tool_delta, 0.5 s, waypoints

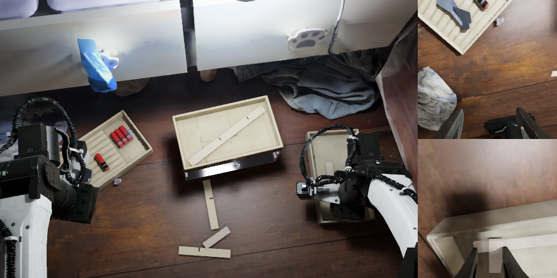R 303 940 164, -3 100 -1, 12 2 99, 29. L -260 787 127, 0 100 -1, 99 0 -12, 60. Camera 967, 0 95 32, 100 0 0

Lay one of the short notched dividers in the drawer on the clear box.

R513496451495503514501 L500500500500500500501
